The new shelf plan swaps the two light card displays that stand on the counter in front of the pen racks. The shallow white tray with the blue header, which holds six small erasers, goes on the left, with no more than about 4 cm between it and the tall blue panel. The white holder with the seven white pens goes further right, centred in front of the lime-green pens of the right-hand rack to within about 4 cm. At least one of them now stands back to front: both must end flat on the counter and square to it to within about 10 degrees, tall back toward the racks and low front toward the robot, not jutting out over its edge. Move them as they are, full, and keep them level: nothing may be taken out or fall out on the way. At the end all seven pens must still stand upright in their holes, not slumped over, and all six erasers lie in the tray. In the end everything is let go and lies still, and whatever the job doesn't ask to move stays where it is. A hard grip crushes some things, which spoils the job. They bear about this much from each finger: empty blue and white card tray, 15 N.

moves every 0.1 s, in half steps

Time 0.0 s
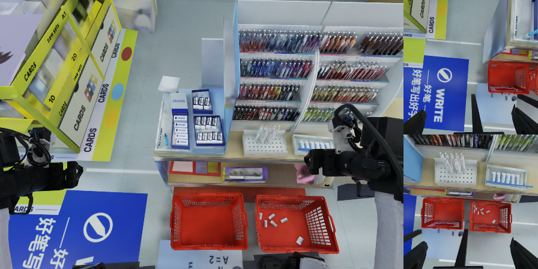C560 R587646311499587550600498506092 L409648302496587549600501506092

R502512512502500500460
R501522522504500499460
R504542540508500501460
R505554548510500500470
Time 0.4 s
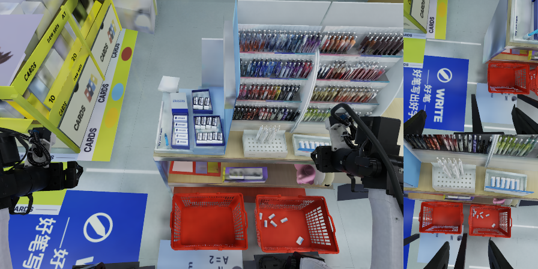C560 R588651317499585553600497505034 L409648302496587549600501506092

R504548538508500501482
R502548538508500501500
R503548546512502500500
R502558550510502502500
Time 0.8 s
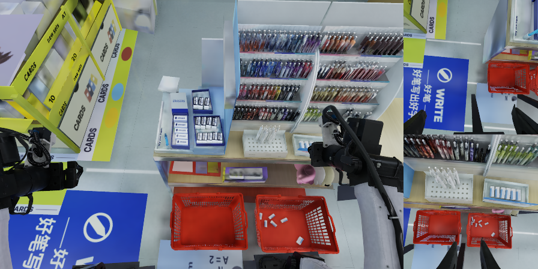C560 R590658324500581558600496505023 L409648302496587549600501506092

R499546533507502503500
R500548536505500503500
R499554547507500503500
R501568557509500503500
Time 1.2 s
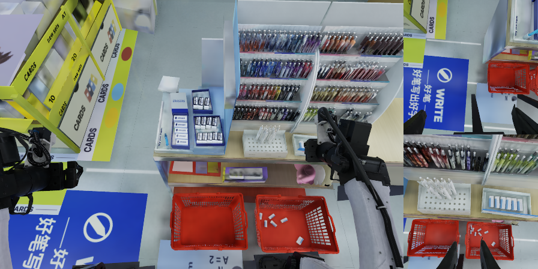C560 R591666333501577564600495504023 L409648302496587549600501506092

R496560537
R496558537503500504500
R497554547509500503500
R499566557509500503500
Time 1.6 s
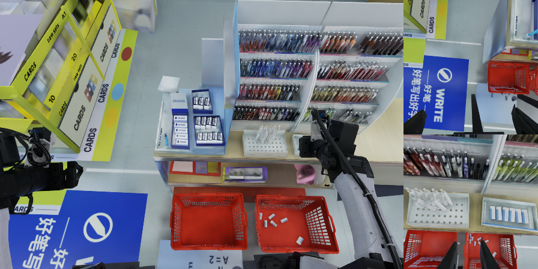C560 R592673341502573568600495503023 L409648302496587549600501506092

R497562535
R495560535501498504500
R499552543507498503500
R497556545507500503500
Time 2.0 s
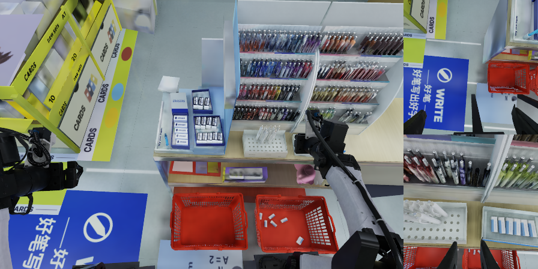C560 R594683350502569572600494502023 L409648302496587549600501506092

R495560533503500504500
R493542519
R493532517501498504500
R495526519503498504500
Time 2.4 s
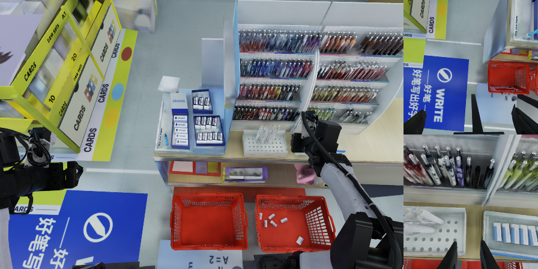C560 R594689354502568573600495502023 L409648302496587549600501506092

R493528519
R492530513501498504500
R492528511
R492524511501498504500
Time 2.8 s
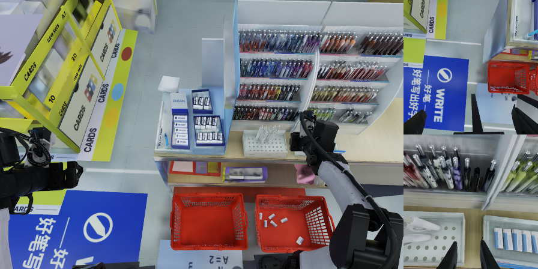C560 R595692357502567574600494502023 L409648302496587549600501506092

R492524511
R492524511503498504500
R491522507
R490518504
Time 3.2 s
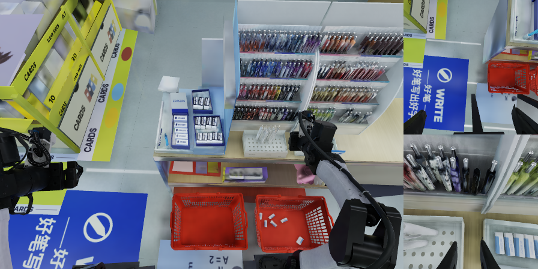C560 R595694358503566575600494502023 L409648302496587549600501506092

R490514502
R490510502
R490510502
R490510502
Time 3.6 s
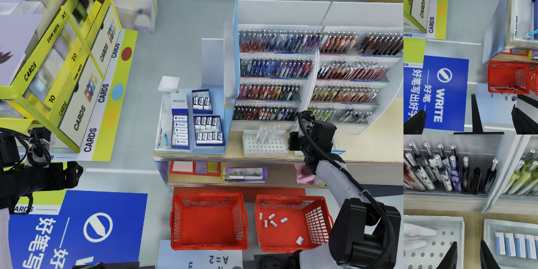C560 R595694359502566576600494502023 L409648302496587549600501506092

R490510500
R492506499
R496502501
hold
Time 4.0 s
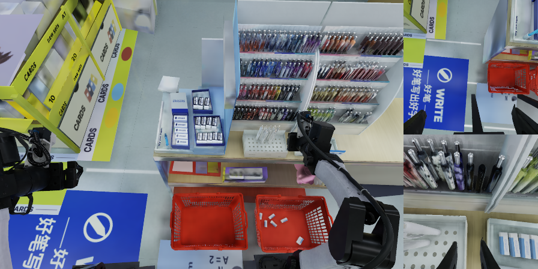C560 R593695359501566575600496503023 L409648302496587549600501506092

hold
hold
R496524503
R493546507
R494546503
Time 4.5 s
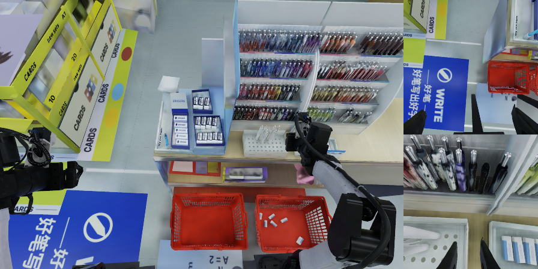C560 R593699360500565576600496503023 L409648302496587549600501506092

R496544503
R500530510
R501522508
R501528504
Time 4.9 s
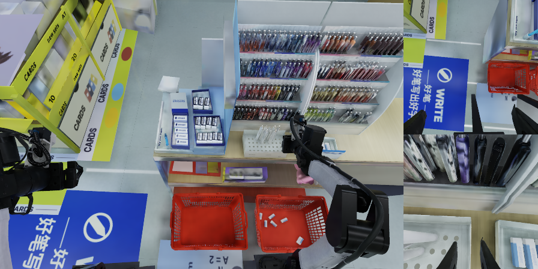C560 R592704361499566575600497504023 L409648302496587549600501506092

R503524508
R503520508
R503520506
R505516507
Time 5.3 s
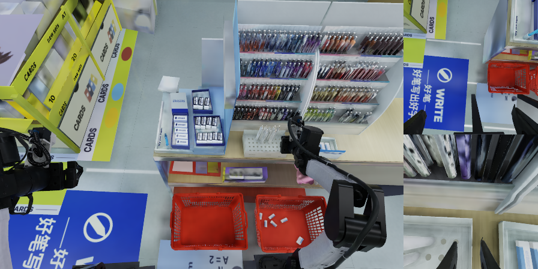C560 R591708362499566575600497504023 L409648302496587549600501506092

R505516507
R505514505
R505510507
R505510509
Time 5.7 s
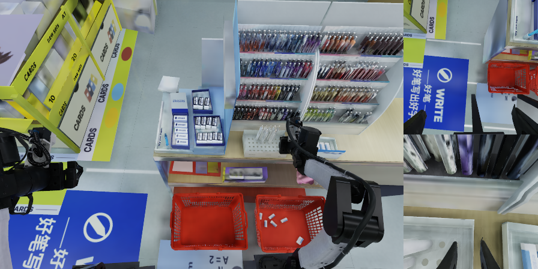C560 R591711363498566575600497504023 L409648302496587549600501506092

R507506509
R507500507
R507496505
R507496505
R507498505
R507496505
R507496505
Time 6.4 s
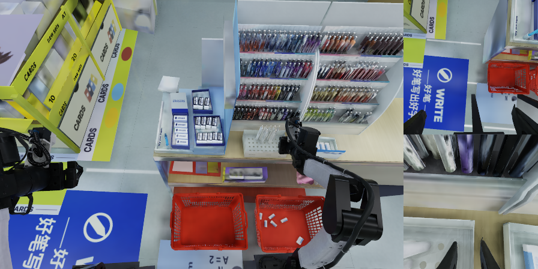C560 R591711363499566575600497504023 L409648302496587549600501506092

R507498505
R507496505
R505496505
R505496503
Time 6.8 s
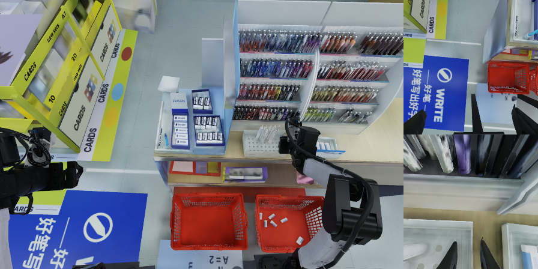C560 R591711364500566575600497503023 L409648302496587549600501506092

R503496504
R502496502
R500496502
R500496502
R500496502
R500496502
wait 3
R500498500500500500482
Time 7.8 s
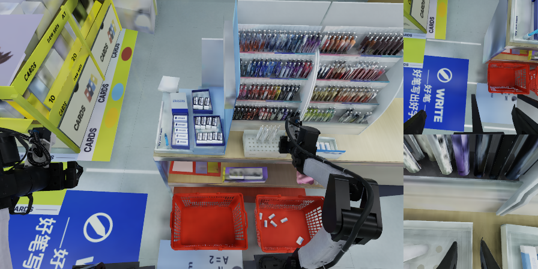C560 R592711364500566575600496503023 L409648302496587549600501506092

R500498500500500500482
R500498500500500500490
R500500498500500500493
hold
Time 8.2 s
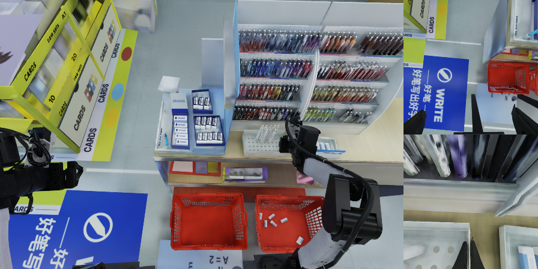C560 R592711364501566575600496502002 L409648302496587549600501506092

R497502496
R497502496
R497502496500498500496
hold
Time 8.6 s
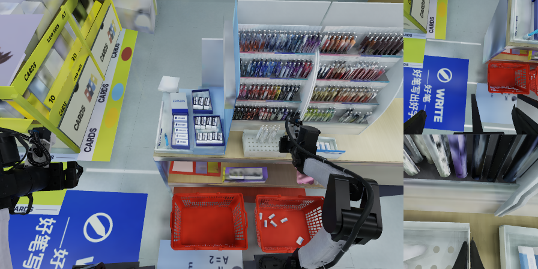C560 R592711364501566575600496502002 L409648302496587549600501506092

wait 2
R497502496
R498498498
R498494498
R498490498502500502499
R498484498
R498478498504500501499
R498472498506500499499
R498468498
R498462498
R498462500506500499499
R499464504508500501499
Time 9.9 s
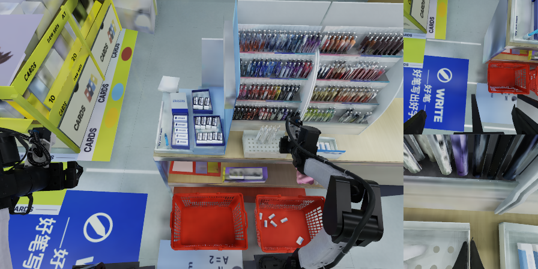C560 R592710363501567575600496502001 L409648302496587549600501506092

R499466506508500501499
R499468506508500499499
R499468506508500499499
R499468506508500499499
R499472504506500499499
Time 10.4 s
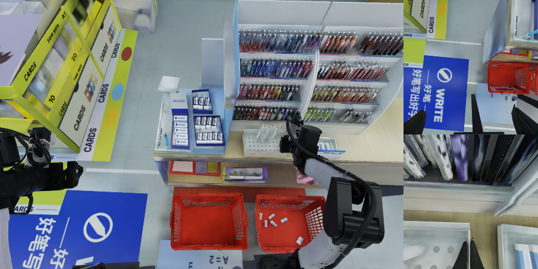C560 R592708364501565576600495502001 L409648302496587549600501506092

R499482504
R498492502
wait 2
R503496504
R503496504
R503496504
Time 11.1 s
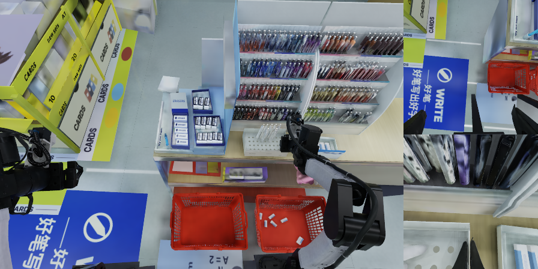C560 R591707363501565576600495503001 L409648302496587549600501506092

R503496504
R503496504
R503496504
R503496504
R503496504
R502490502
R502484500
R501472496
R503460495
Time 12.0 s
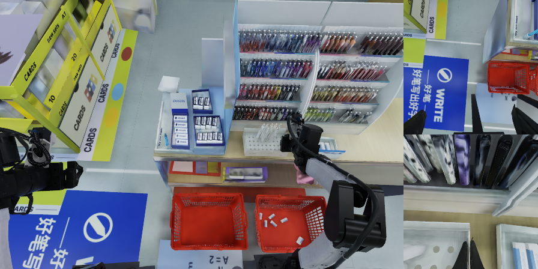C560 R591706363501566575600495503001 L409648302496587549600501506092

R504448497
R506444497502500500499
R507444495
R507444495
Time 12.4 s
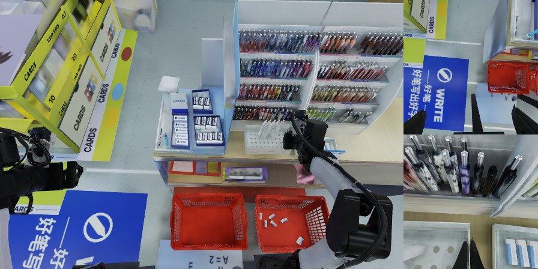C560 R591697362501566575600495503002 L409648302496587549600501506092

R513448494502500500499
R521450493500502500499
R533458493
R541462493502504502499
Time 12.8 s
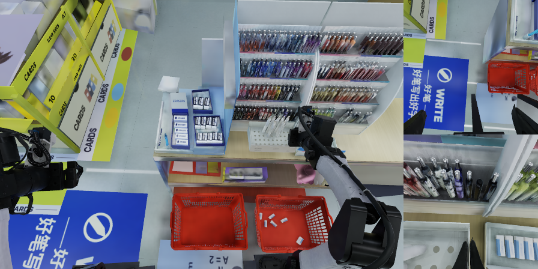C560 R595690360503567574600495501002 L409648302496587549600501506092

R545472493
R545480493500502502499
R546486495
R546490495502500502499
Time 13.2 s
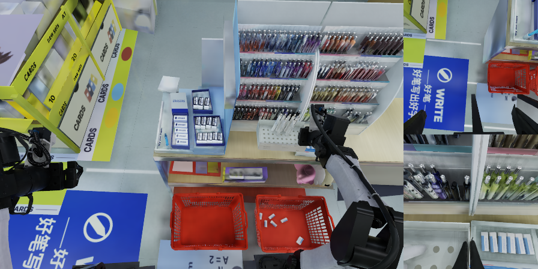C560 R603686359506567574600494497002 L409648302496587549600501506092

R546496497
R546502495501500504499
R546502497
R546506497501500504499
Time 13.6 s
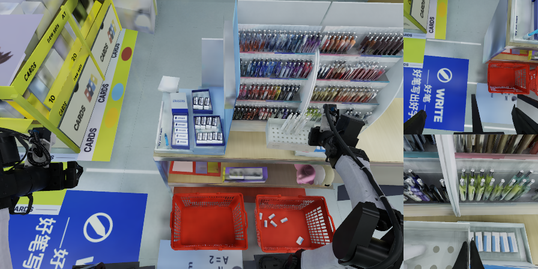C560 R612684358509565575600494494002 L409648302496587549600501506092

R546514497
R544520497497498505499
R546522499495500505499
R546528497495500505499
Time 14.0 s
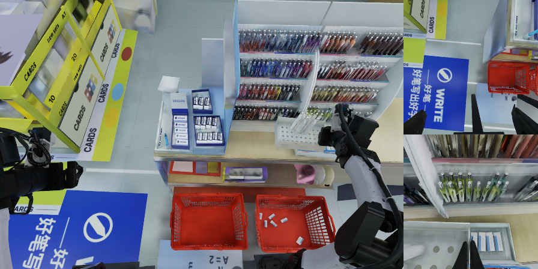C560 R619682357511564576599493492002 L409648302496587549600501506092

R546532497495500507499
R546532497495498507499
R546530499495498507499
R546530497495498507499
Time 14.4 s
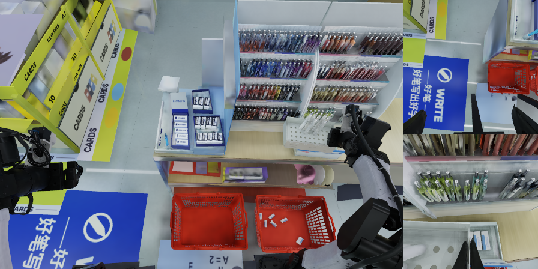C560 R628682356513564575599493488002 L409648302496587549600501506092

R546530497495498507499
R546530497495500507499
R546530497495500507499
R546530497497500507499
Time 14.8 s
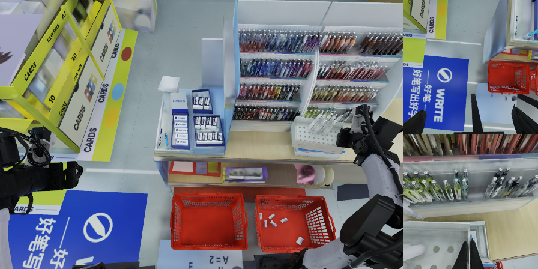C560 R636682355516564575599493486002 L409648302496587549600501506092

R546532497497498507499
R548532497495498509499
R546532497495498509499
R546532499497500507499
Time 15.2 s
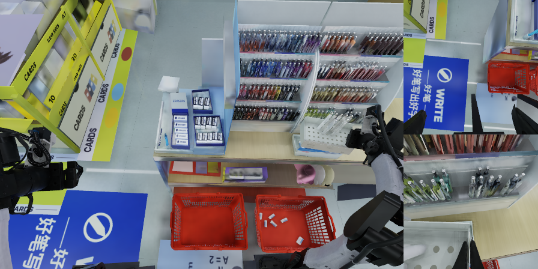C560 R645682354517565574598493483002 L409648302496587549600501506092

R546532497497500507499
R546534497497500509499
R548534495497500509499
R548534495497500509499
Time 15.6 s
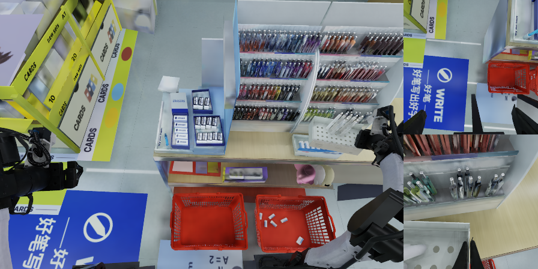C560 R652682353520564574598492481002 L409648302496587549600501506092

R548534497497498509499
R548534497497498509499
R548534497497498509499
R548536495497500509499
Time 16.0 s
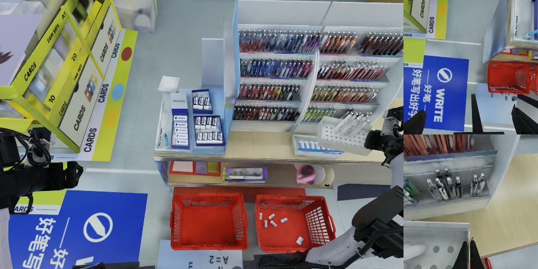C560 R662682352522564573597492478002 L409648302496587549600501506092

R548536497497500509499
R546536495497500509499
R548538495497500509499
R548536495498500510499
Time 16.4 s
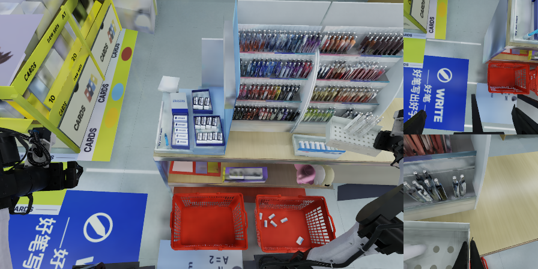C560 R670681351524564573597492475002 L409648302496587549600501506092

R550538496498500510499
R548538497497500509499
R548538495497500509499
R548540495497498509499
